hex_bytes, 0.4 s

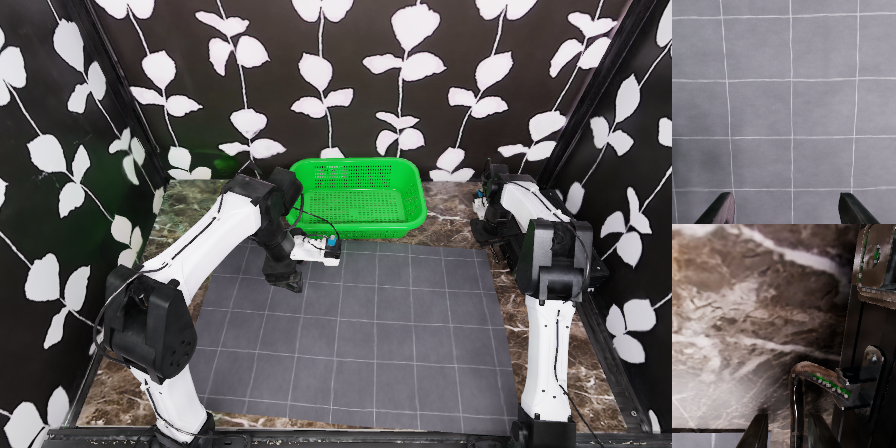R 405 845 619, 16 98 10, 98 -17 12, 23. L -78 690 428, 30 95 -4, -9 -1 -100, 64. Camera 860, 0 77 63, 100 0 0

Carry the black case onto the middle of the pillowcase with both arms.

8088047E080E7F87F8FFF8008008008008008004DB
